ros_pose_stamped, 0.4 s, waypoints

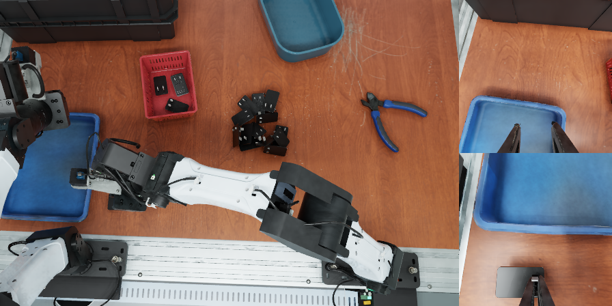R 141 235 37, -2 58 -82, 100 2 -1, 5. L 293 351 131, 56 10 -82, 17 -99 0, 30. Camera 8 4 855, 26 -1 -96, 4 -100 2
right_pose: {position: {x: 0.1406, y: 0.2347, z: 0.0370}, orientation: {x: -0.668, y: -0.679, z: -0.209, w: 0.219}}
right_gripper: {position: 0.0052}
left_pose: {position: {x: 0.2935, y: 0.3507, z: 0.1308}, orientation: {x: -0.951, y: -0.081, z: -0.298, w: 0.025}}
left_gripper: {position: 0.0300}

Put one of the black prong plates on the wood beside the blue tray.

right_pose: {position: {x: 0.1458, y: 0.2435, z: 0.0268}, orientation: {x: -0.668, y: -0.677, z: -0.222, w: 0.218}}
right_gripper: {position: 0.0004}
left_pose: {position: {x: 0.2934, y: 0.3507, z: 0.1308}, orientation: {x: -0.951, y: -0.081, z: -0.297, w: 0.025}}
left_gripper: {position: 0.0298}
